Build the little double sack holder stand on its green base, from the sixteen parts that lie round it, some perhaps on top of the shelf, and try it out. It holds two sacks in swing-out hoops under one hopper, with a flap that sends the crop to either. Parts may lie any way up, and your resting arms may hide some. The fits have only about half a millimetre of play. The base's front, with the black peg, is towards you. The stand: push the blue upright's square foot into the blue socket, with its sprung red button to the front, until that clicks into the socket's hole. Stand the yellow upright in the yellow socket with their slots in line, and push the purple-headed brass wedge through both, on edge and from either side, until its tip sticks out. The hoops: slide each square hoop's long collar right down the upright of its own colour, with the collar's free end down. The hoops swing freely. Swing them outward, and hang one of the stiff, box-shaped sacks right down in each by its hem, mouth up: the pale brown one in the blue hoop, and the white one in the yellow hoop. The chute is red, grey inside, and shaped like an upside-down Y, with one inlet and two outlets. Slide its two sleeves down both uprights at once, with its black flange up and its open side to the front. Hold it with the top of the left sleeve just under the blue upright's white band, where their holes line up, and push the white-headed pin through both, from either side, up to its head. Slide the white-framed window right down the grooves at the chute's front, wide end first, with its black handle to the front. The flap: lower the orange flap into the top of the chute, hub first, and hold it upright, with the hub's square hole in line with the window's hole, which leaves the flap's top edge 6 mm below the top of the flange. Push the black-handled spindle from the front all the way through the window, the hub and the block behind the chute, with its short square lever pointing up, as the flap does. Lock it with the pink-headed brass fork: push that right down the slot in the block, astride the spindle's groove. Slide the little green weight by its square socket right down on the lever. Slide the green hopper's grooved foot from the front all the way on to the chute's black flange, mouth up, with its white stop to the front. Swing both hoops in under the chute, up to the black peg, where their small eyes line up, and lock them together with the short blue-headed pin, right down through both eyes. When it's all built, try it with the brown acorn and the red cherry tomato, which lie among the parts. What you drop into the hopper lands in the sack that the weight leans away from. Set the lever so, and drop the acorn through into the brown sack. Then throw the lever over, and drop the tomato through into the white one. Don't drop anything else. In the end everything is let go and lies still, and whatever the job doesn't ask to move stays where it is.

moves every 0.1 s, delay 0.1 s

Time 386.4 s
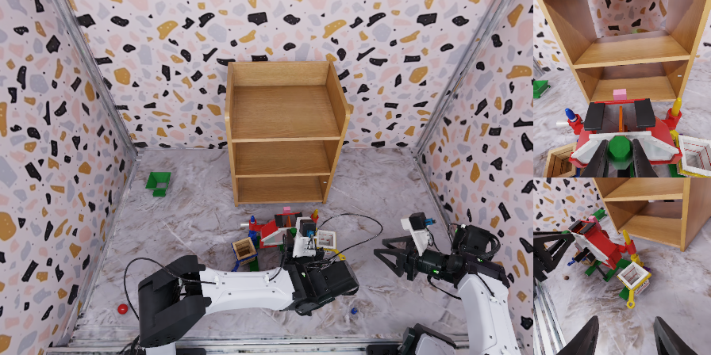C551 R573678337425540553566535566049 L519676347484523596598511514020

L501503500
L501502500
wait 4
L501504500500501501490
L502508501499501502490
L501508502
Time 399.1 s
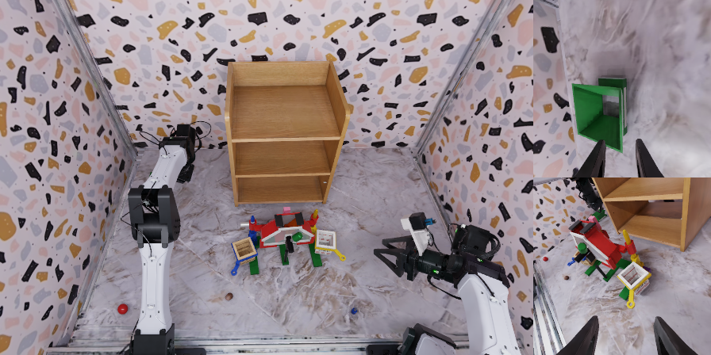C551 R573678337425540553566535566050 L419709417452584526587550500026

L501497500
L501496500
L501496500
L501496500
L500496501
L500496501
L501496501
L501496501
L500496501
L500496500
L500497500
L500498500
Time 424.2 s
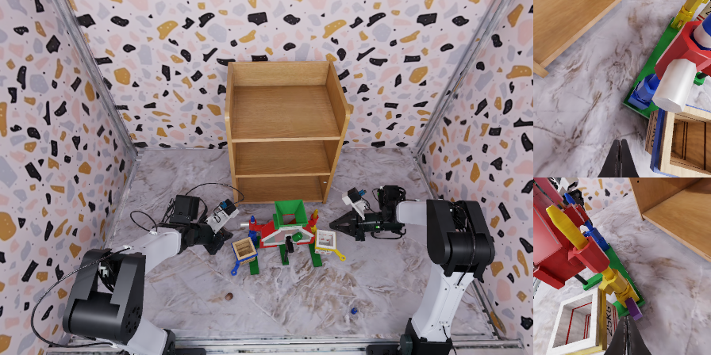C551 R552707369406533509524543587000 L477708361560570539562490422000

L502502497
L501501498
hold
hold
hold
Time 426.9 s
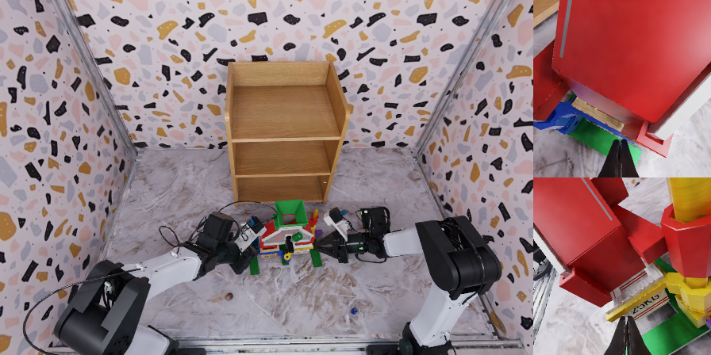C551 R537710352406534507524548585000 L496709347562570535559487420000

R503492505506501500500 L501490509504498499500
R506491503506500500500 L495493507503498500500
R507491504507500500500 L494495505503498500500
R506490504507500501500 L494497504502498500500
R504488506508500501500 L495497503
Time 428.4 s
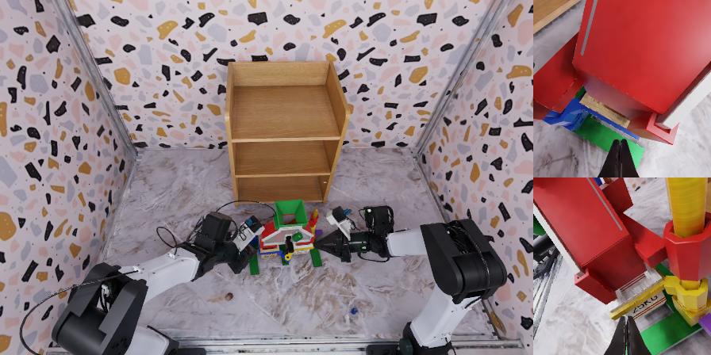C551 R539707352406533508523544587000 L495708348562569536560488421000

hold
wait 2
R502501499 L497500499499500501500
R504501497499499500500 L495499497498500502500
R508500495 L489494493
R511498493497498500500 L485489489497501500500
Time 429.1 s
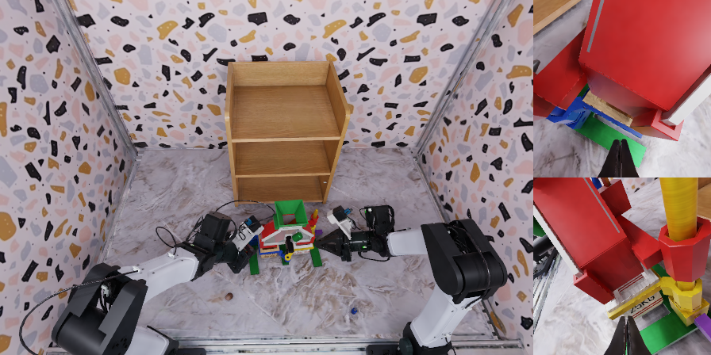C551 R539707353406533509524543587000 L494708348562570536560488421000

R512504484497498494500 L478483486495501496500
R512510475497497489500 L474481481492502493500
R513514461498495478500 L468476474489501487540
R516519452499494469500 L464470469488501482540
R522518442500491460528 L462462465491499477536
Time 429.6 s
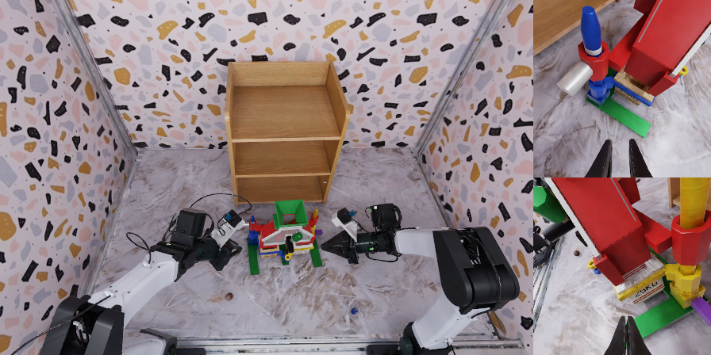C551 R544706349410542509526537589000 L481699347564566540564484425027

R527518433500487454528 L464458461493497473511
R539518424498484449520 L471455460497495472506
R551517419497482446500 L477456461500494473500
R561515418497482447500 L485466470502494480500
R567513420497481448500 L488477480504494487500
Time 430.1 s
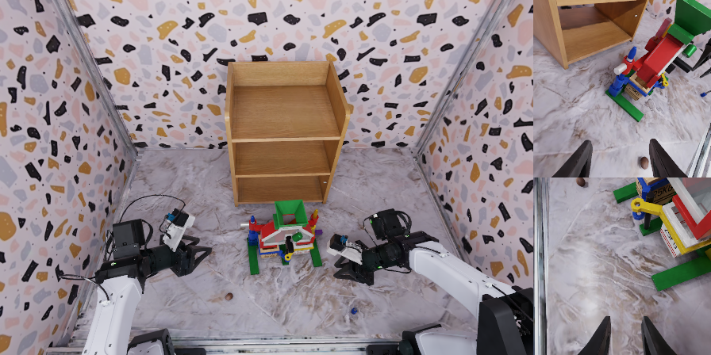C551 R551705328440580504522512597027 L461682340569547555571471436050

R554514441501486461500 L498487487501498491500
R539517460503490472500 L503495490499501493500
R525519473500494482500 L508499491497504493500
R515517480497495488500 L507501492496504494500
R511514486495498491500 L507501493496503494500
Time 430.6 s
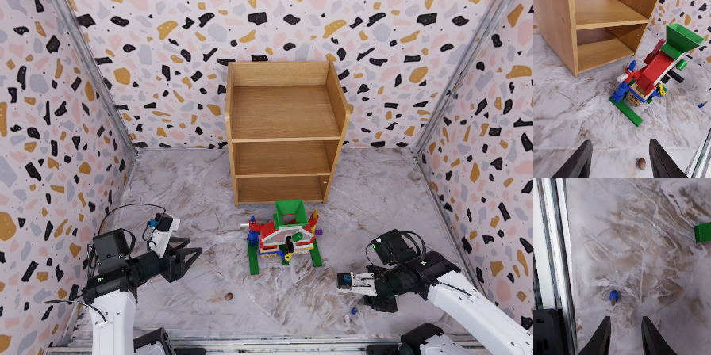C551 R563706312468595506508496600027 L457677337567540562574472438050

R510512488495499493500 L507501494496503494500
R510511489495500494500 L506500495497502495500
R509510489495500494500 L504500497498502497500
R509510489495500494500 L503500498
R509510490495500494500
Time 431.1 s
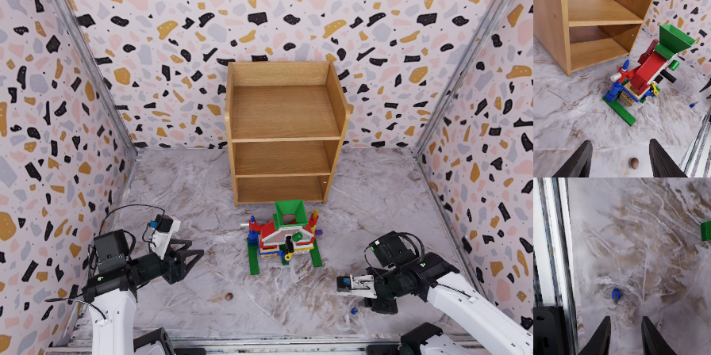C551 R564707312470595505507496600027 L459677335571539559571467438050

R508508491495500495500
R505505494497500497500
R503503496
R501501498
hold
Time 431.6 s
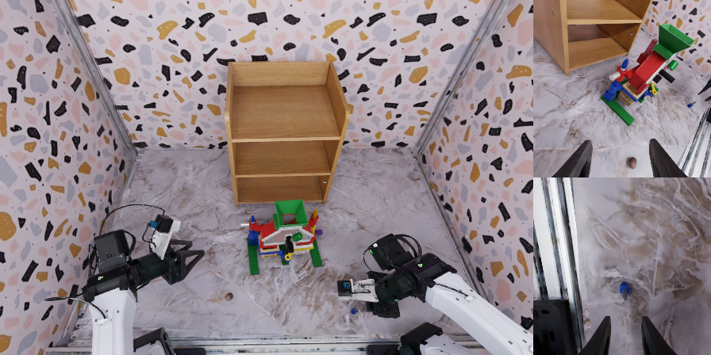C551 R566709309475597501507500600027 L459677335571539559570466438050

hold
R499499501
R499499501
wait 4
R497504503
R495509506501499500500
R493516506501498500500
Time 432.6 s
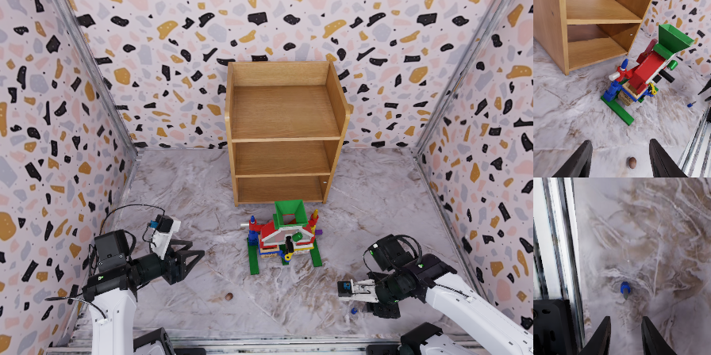C551 R566709309474597502506500600027 L459677335571539559570466438050

R492521507
R491522508503499501500
R490521510504501502500
R494516506503501502500
R497512502501502500500
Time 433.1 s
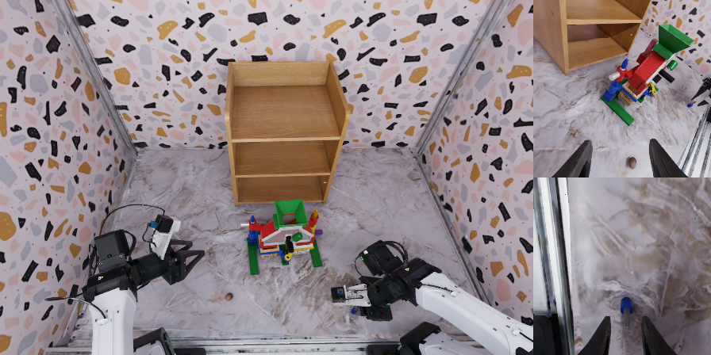C551 R563717309475597500502500600027 L459677335571539559570466438050

R499506501
R499504501
R500503502
R500502502
R501502502
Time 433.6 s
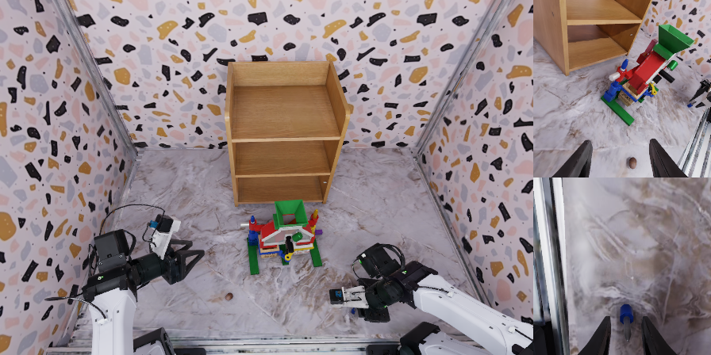C551 R563719309474597501501499600027 L459677335571538559570466438050

R501502501
R501502501
hold
R500501501500501500473
R500500500500500500473
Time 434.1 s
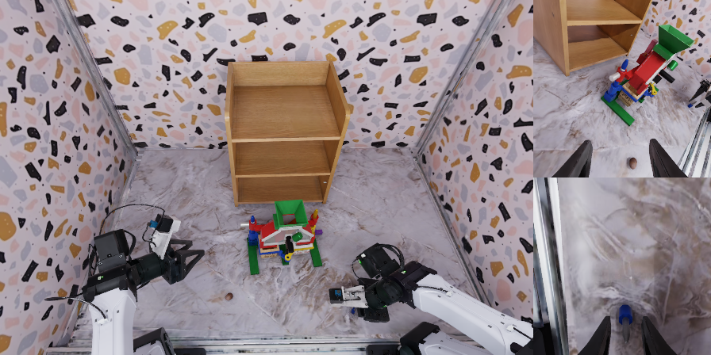C551 R563720309475597501503500600019 L459677335571538559570466438050

R500500500500500500489
R501501498
R501500498
hold
hold
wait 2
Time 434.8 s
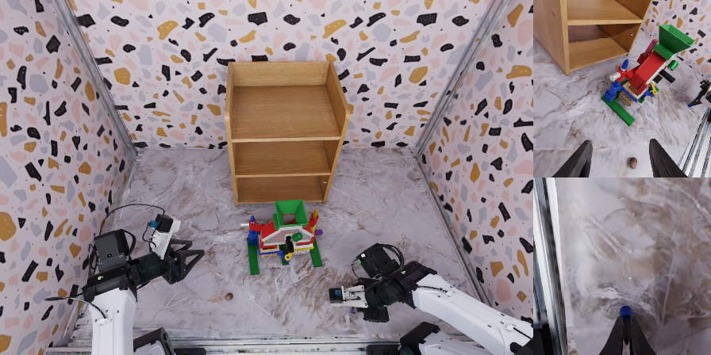C551 R563720309475597501503500600005 L459677335571539559570466438050

hold
hold
hold
hold
R500492500 L500501502494498498486
R501485499499499501495 L500502504489497497486
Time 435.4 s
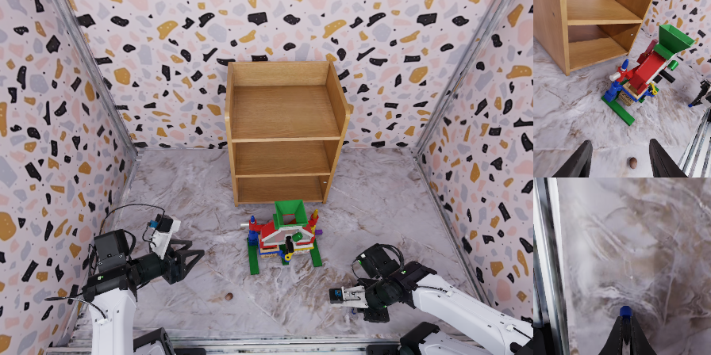C551 R563720309475597501503500600005 L459677335571539559570466438047

R500478501500499501495 L505503504479496494491
R498474503501500501495 L510506502470496490500
R488475518509500502495 L516510498461495488500
R480478532516501503495 L519511496455494487500
R466483544524496504495 L521512494451493489500
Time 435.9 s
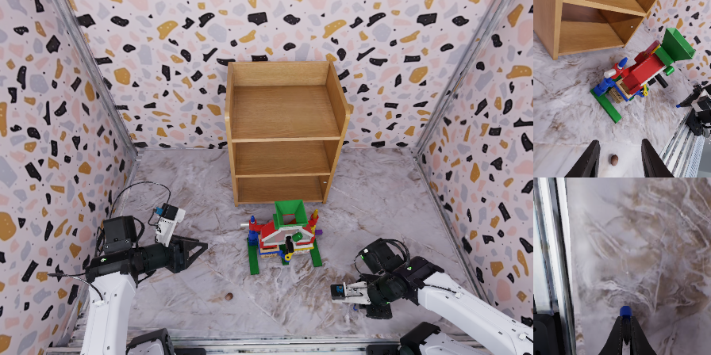C551 R562713310475597503503497600005 L463677338574547548567445450036

R456485554531492505495 L522513494449492491500
R444484554536485507495 L522514492448491495500
R436479555540481508495 L523514490447491498500
R431476547543478509495 L523515488447490503500
R431475540544476508495 L524517486447489506500
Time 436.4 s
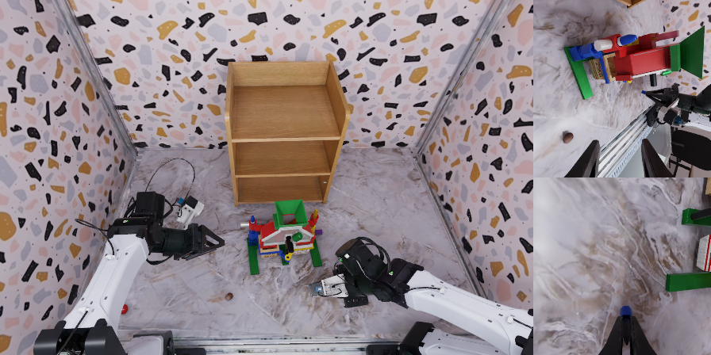C551 R546711323469591528485466593005 L474680338577560519563422493036

R431472529546475508495 L524518483448488511500
R431469522547476508495 L523519482449487514500
R432464512547478510495 L522519481451487518500
R433460504547480512495 L521520479453487521500
R442458496541484513495 L520519478458488521500
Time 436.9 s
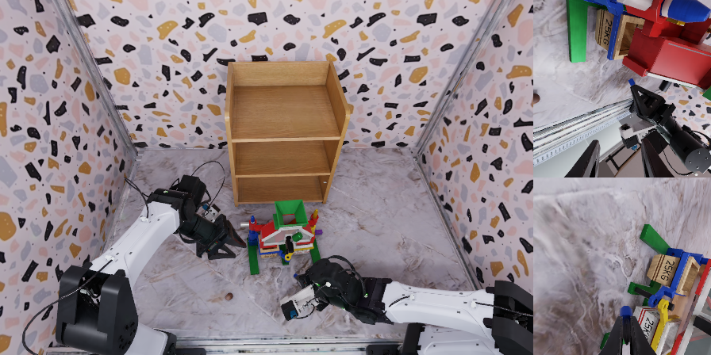C551 R522709326449570551458429556005 L486685336569572489570439538036

R449458490536487514495 L520517477463489520500
R463469488525490511495 L519521478471491516500
R475483486515492506495 L519526480478493513500
R487489493508496504495 L512524480484496510500
R492490499506499504495 L505520481489499508500
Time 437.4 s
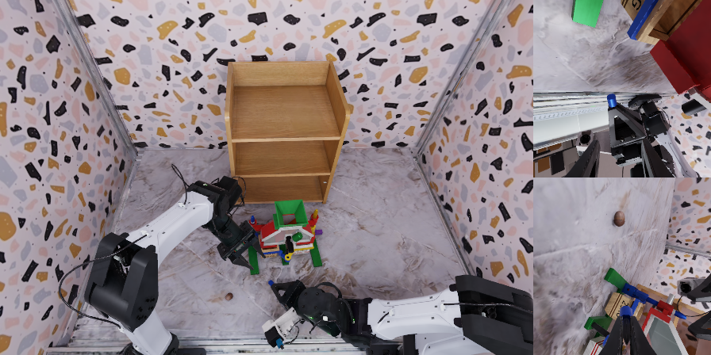C551 R507704318434550556454414523005 L498690330558575469574467558036

R495490504504500504495 L498515484491499506500
R496491504504501504495 L495513487492499506500
R496492503503501504495 L493511489493499505500
R496492503503501504495 L493511490493499505500
R496493503503500504495 L493511490493500505500
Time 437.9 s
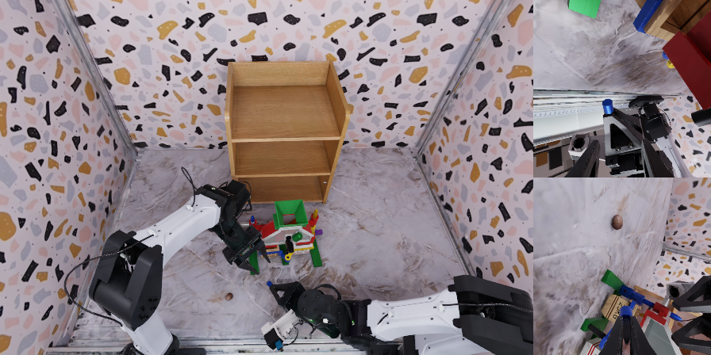C551 R506703318433549556455413521005 L500692328557575467575470559036

R497495502502500503495 L493511489493500505500
R498497501 L494509490494500504500
R499498501 L494505491495500503500
L496502495497500502500
L498500497
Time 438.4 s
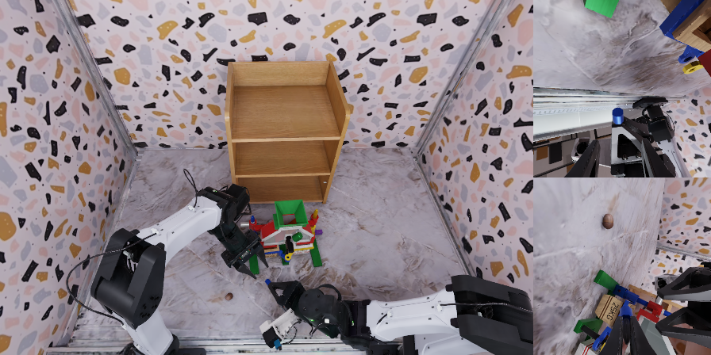C551 R505701319432545558457411519005 L499695326554575463575475561036

hold
hold
hold
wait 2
L504503502501499500500
L507505502502498499500
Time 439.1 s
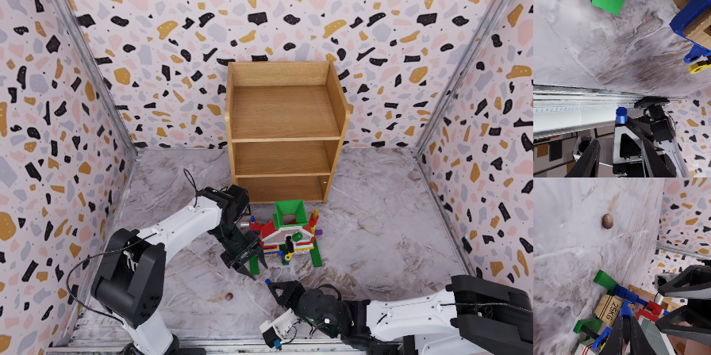C551 R505701319432545558458411519005 L498695326554576462576477561036

L512511500
L515514498503500499500
L518514499504500498500
L518514501504500498500
L513513500502500499500
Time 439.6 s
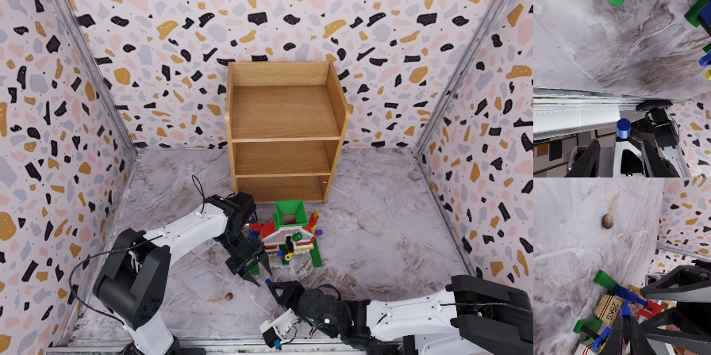C551 R505701319432545558458411519005 L502699323552576461576478561036

L509511497501501500500
L506507499
L504503501
L503501504
L503501504
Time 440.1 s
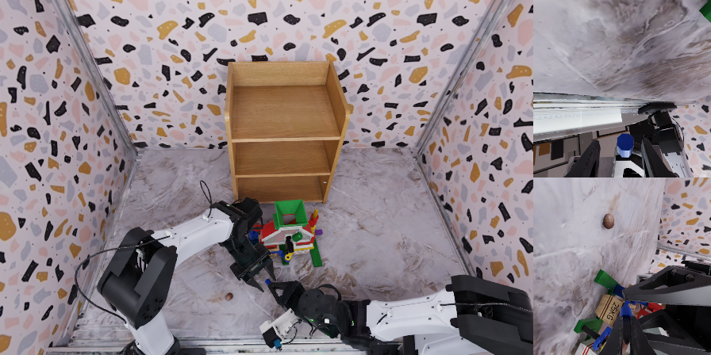C551 R505702319432545558457412519005 L504703321551576460577480560036

L503501504
L503501504
L502501503
L502501502
L501501501500500499470
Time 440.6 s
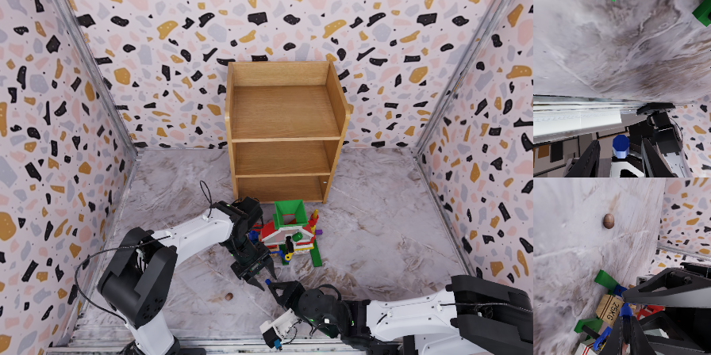C551 R505702319432545558457412519005 L504703322552576461577478560036

L500500500500500500470
L500500499500500500486
L500500499500500500495
L500500499500500500495
L500499499500500500495
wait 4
R500499500500500500523
R500499500500500500523
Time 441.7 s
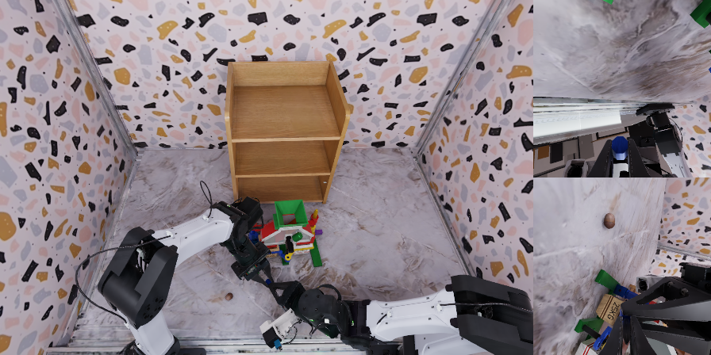C551 R505702319432546558457412519007 L504703322552576462577478560012

R500499500500500500518
hold
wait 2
R506498498499502499500
R512496496499504498500
R518490491496504499500 L501499501500499498490
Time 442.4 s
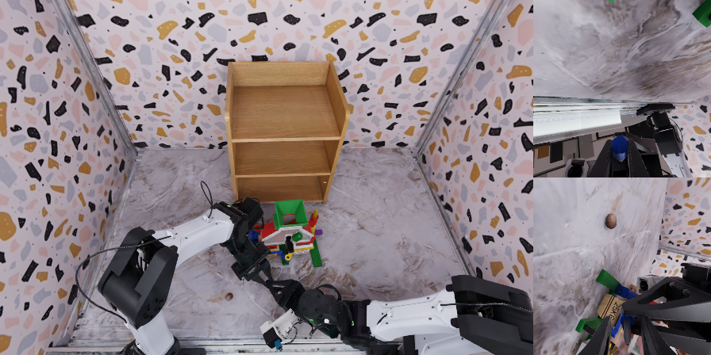C551 R506702318433547557456412520027 L504703321552576461577478560012

R522486487493503500500 L502499501
R529494489484504499523 L491494498502500502490
R535505491476506497523 L481488497505501506490
R541512496467510496513 L463481493509501513490
R544512500461514497500 L449477490512500519490
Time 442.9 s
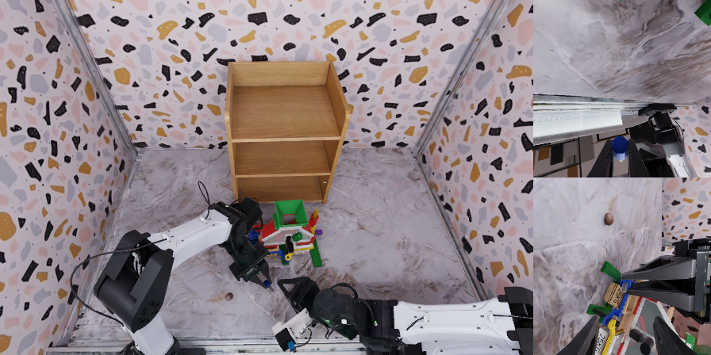C551 R515696315434552554460415533049 L502701321550579463577479560012

R545506500458517501500 L434474485514500524490
R544503497456518503500 L424474480515500528490
R542503497456518507500 L422473480518498529490
R539502499457518510500 L424472481520497530490
R537504502458519513500 L447479498525496527490
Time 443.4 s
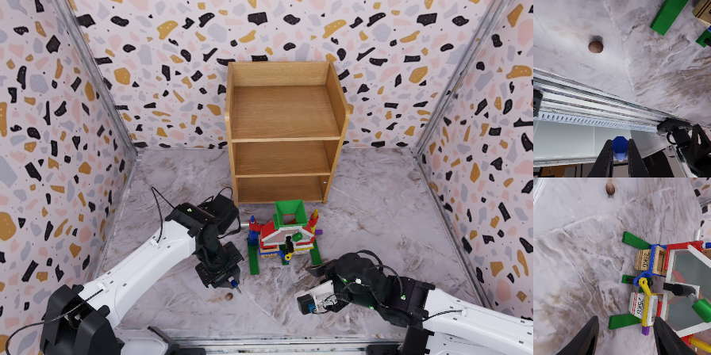C551 R532694321443570543481438576049 L480688315530594485580483557012

R534504503459519516500 L469486515528496525490
R530498502462519520500 L510489528532499517490
R528492501465519524500 L539488536535501510490
R525485499469519528500 L567485530536503500490
R524480499472519531500 L582483523536503494490
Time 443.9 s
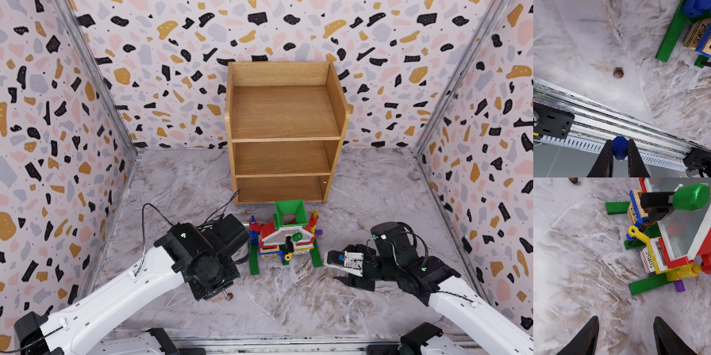C551 R549694329441574532522476595049 L478683314507599516588486546012

R522474498475519534500 L587481508533503487490
R521469498477519537500 L587479497530502483490
R520467498481519538500 L582477483526500478490
R520467498484519538500 L580476473523500476490
R520470499490516533500 L569482471522500478490
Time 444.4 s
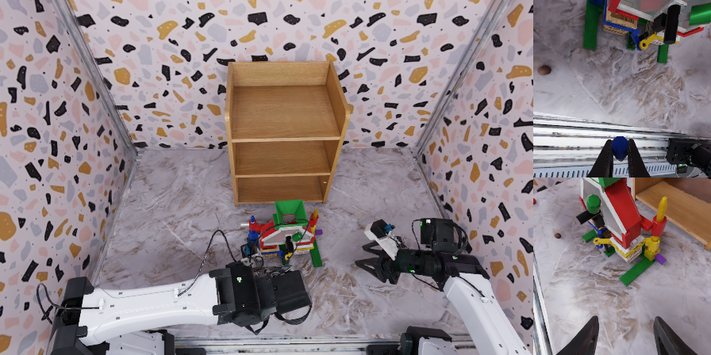C551 R564686335429558540557515581049 L508681307522588543591466523012

R520472501495515527500 L560487474522501481490
R515479501498510519500 L546494500527499490490
R510484501500507512500 L537498523532497498490
R502488499500502508500 L523505551537491507490
R497491498500500506500 L513510565540489515490
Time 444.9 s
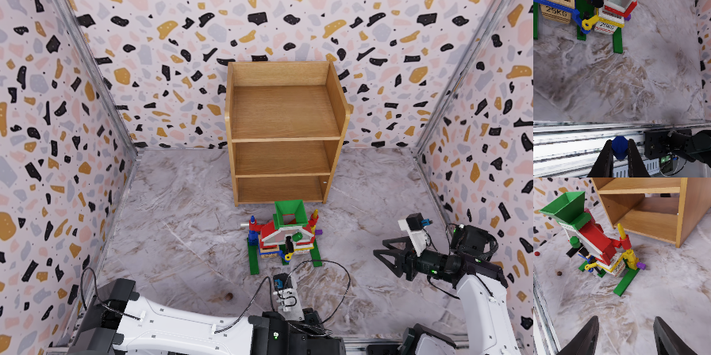C551 R574680337428543554568532566049 L526682299533571562588454506012

R496492497500499505500 L501512574540487521490
R496492497500499505500 L492513575539486525490
R496492497500499504500 L487512565534488526490
R496493497500499504500 L485511556530489525490
R497493498500499503500 L485508544524491522490
